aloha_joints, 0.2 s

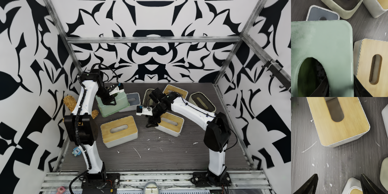R joints 42 113 100 -59 -25 -44, 290 48 148, -7 51 -85, 100 1 -8, 74. L joints 1 111 113 -83 21 64, 398 258 200, 15 -35 -92, -90 -44 3, 36. Camera -120 70 886, 63 -1 -78, -1 -100 1
[0.020, 1.939, 1.971, -1.444, 0.368, 1.121, 0.38, 0.729, 1.979, 1.744, -1.031, -0.444, -0.759, 0.77]

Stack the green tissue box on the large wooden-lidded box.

[-0.033, 1.665, 1.669, -1.385, 0.370, 1.155, 0.21, 0.539, 1.897, 1.653, -1.086, -0.384, -0.697, 0.78]
